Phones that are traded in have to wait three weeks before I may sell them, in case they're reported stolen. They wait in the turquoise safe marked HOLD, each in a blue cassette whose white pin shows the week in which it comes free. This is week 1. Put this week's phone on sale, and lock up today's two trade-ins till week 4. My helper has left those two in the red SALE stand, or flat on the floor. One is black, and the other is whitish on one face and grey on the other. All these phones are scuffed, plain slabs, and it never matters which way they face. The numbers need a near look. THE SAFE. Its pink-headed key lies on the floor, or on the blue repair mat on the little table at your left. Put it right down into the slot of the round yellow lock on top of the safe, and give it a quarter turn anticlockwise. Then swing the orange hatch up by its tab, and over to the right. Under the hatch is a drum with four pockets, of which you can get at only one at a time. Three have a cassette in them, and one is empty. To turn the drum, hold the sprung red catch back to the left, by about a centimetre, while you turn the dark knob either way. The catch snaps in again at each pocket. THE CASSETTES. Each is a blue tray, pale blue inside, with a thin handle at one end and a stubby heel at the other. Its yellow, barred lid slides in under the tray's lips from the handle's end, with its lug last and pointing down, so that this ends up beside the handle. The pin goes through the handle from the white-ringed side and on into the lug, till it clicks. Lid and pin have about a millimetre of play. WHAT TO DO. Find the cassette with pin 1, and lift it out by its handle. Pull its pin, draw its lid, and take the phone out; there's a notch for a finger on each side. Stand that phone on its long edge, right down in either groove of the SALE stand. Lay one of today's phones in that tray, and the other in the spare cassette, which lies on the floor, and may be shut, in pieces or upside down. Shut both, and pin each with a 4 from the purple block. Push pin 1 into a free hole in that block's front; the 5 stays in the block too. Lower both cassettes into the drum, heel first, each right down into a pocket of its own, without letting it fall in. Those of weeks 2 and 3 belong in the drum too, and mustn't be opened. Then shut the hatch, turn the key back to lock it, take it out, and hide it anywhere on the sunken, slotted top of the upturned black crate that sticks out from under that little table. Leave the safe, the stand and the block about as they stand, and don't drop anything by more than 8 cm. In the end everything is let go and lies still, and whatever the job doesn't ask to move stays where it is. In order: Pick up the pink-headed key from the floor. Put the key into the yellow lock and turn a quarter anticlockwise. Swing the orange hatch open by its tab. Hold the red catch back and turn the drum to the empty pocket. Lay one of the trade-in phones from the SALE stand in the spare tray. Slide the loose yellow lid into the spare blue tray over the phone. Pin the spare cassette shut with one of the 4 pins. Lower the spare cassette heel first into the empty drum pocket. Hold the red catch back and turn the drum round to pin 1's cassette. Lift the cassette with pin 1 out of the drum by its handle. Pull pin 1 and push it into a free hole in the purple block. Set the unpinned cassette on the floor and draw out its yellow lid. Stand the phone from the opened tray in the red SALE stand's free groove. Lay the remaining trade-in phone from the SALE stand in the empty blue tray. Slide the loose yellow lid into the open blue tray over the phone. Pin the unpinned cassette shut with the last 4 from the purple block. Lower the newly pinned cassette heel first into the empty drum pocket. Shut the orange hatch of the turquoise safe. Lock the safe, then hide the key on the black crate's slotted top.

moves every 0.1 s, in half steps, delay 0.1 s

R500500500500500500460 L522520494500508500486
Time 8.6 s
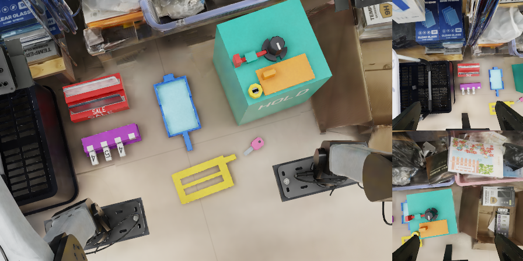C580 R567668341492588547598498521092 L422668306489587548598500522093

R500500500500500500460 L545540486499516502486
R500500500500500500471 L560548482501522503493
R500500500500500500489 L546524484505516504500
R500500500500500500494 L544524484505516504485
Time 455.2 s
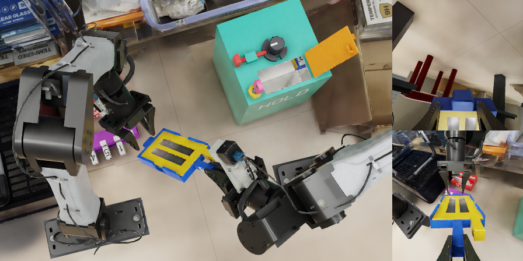C580 R506712269428554544563523574014 L473741286537573442563526573047

L439462496527532498500
R501496529504486500490 L428470481535540499500
R503490555509472499490 L422482463536544502500
R508494568515460495490 L421510456535542504500
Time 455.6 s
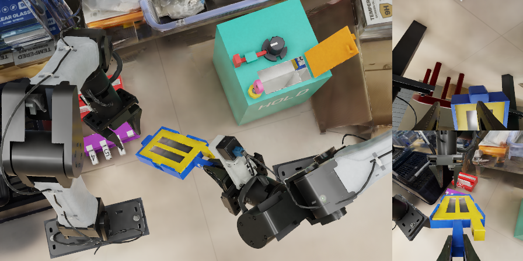C580 R505709272426552543562528574014 L464737284530579446572519567047

R510518558525450482490 L422530459536540506500
R503536525523446477490 L436530467530532506500
R494536504515438480490 L441534469527528507491
R490532498511434485490 L442542472530526506491
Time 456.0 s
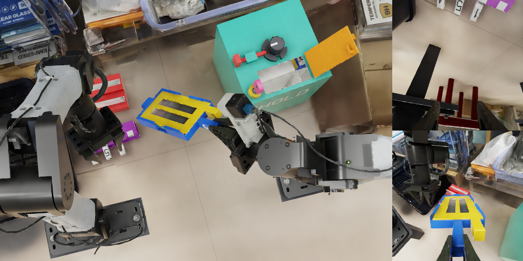C580 R508705289424548543557520579014 L454742278521587456581510558045

R489524500506436490490 L442544467530526506495
R484516498507432494490 L441548469529526508489
R479508498505428498490 L443554476529528508489
R476498490504430502490 L450548479524526506495
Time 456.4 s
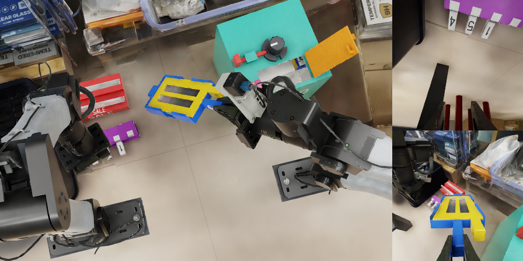C580 R510707299423553535548511587014 L445751273515594469585504553030

R473476493505428509490 L461552495519526506500
R468456500509428515490 L468560515521526507500
R471452501508434516490 L475560518516524504500
R474464480506444518490 L485558511507520503500
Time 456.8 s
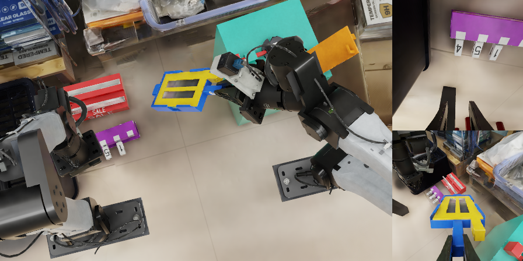C580 R511709307422559521532508595014 L439761275509598482590500544028

R474472463502456520490 L489554515506518502500
R475474457499466519490 L493548517506516502500
R479476461495472517490 L495538513504514502500
R480478466493476517490 L495524511504510502500
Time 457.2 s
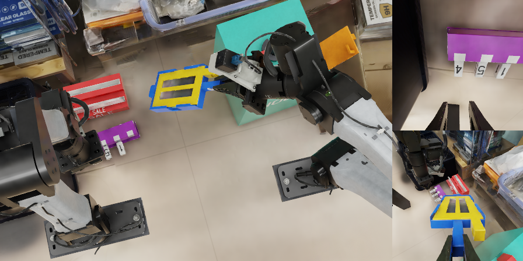C580 R510708308419557514520504598014 L437771278507599486592499539028

R482478466491478516490 L496520509504508502500
R483480469492480514490 L495520511504506502500
R485482474493484512490 L497520507504506502500
R490488478494488510490 L497518507502506501500
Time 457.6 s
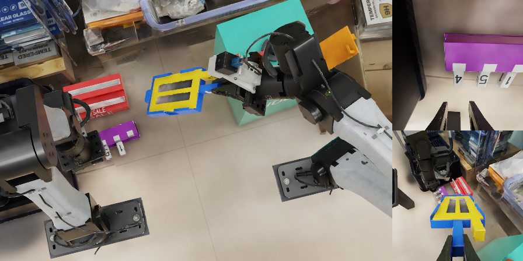C580 R509707306417555509515505599014 L437775279507599486593499537028

R492492484494490508490 L497516507504506502500
R494494489496494505490 L497516507504506502500
R497498492 L496514509504506502500
L496510505
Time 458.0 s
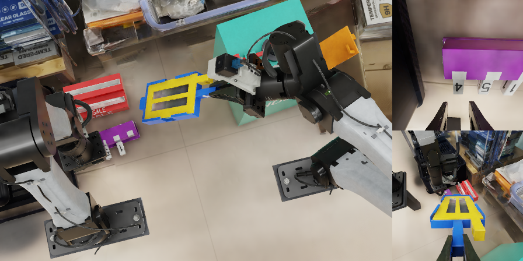C580 R508705304415552504510508599014 L437778279506599487593499537028

L497504507502506501500
L495500511504504502500
L495498513506504502500
L495498513504504502500
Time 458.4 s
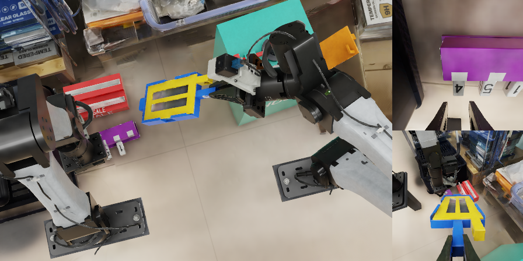C580 R507705304415552504510508599014 L437779278507599486593499536028

L495498513504504502500
L495498511504504502500
L495498511
L496498509
L496500509
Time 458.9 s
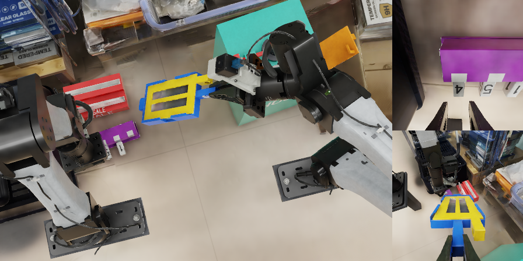C580 R507705304415552504510508599014 L437779279506599486594499535028

L498500506
hold
hold
hold
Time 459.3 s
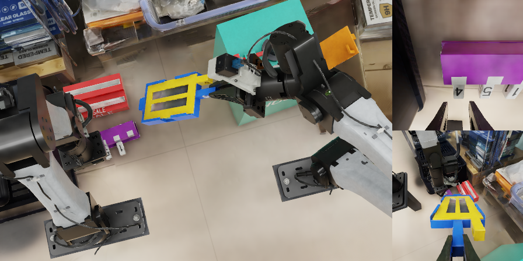C580 R507705304414552504510508599014 L437779280506599487594499534028

L500506500
L500512500
L502518496
L502522490
L502520490
